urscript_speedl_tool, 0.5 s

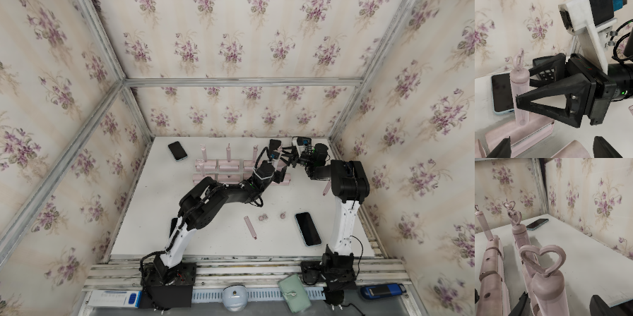R 227 740 645, -91 4 41, 41 16 90, 50. L 204 723 559, 59 21 78, 81 -11 -58, 67. Camera 875, 1 77 63, 100 -1 0

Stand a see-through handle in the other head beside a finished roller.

speedl(in_tool([0.070, -0.012, -0.003, 0.01, 0.06, -0.16]), a=5) # right
rq_move(118) # right
speedl(in_tool([-0.047, 0.059, -0.060, 0.12, -0.39, -0.22]), a=5) # left
rq_move(98) # left
